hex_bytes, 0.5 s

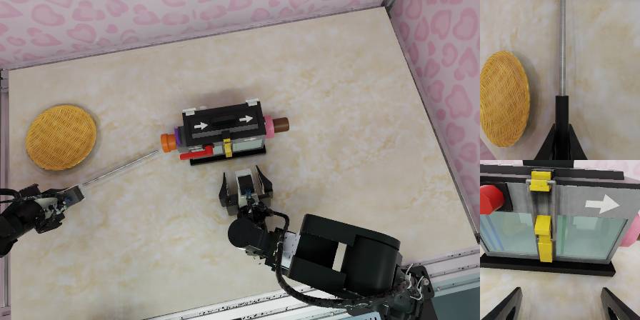R 6 734 175, -21 23 95, 98 -3 22, 78. L -410 725 127, 24 78 58, 39 47 -79, 11. Camera 767, 0 96 28, 100 0 0

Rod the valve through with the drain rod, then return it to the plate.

7FF7FC7FE7EB8148012AB8057F87FA80B8037F8FFF
